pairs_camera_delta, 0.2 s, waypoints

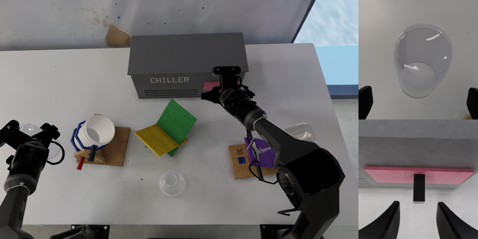R 155 -95 854, 3 -23 97, 100 -2 -3, 37. L -450 77 761, -48 -6 88, 62 -73 29, 99. Camera 852, -4 -44 -90

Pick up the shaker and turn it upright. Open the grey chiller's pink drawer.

R: position x=+1 y=-2 z=-2 rotation rx=+0.3 ry=+0.1 rz=+0.4 grip=+1 | L: position x=-1 y=-5 z=-2 rotation rx=+0.1 ry=-0.9 rz=+5.1 grip=+1
